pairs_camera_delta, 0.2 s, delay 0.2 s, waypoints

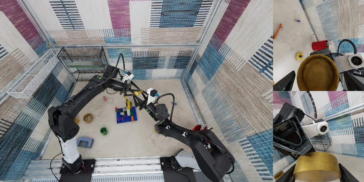R 11 18 641, -62 -72 31, 69 -32 65, 70. L -4 6 640, 92 31 22, 32 -30 -90, 87. Camera 794, -1 -62 -78

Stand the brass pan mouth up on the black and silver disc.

R: position x=+0 y=-1 z=-1 rotation rx=+0.2 ry=+0.1 rz=-0.1 grip=-41 | L: position x=+0 y=+0 z=+1 rotation rx=+0.1 ry=-0.3 rz=-0.3 grip=-58
